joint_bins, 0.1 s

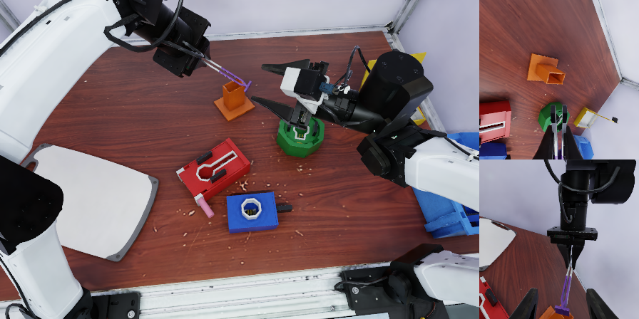R joints 20 75 37 38 -43 -32, 316 -60 267, 44 90 -1, 76 -37 53, 46. L joints -28 116 119 -61 9 -78, 434 41 219, 39 -38 -84, 61 -58 54, 10. Camera 10 11 617, 44 -5 -90, -9 -100 0

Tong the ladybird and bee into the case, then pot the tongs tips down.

128 128 128 128 128 128 126 134 118 115 131 150 121 13
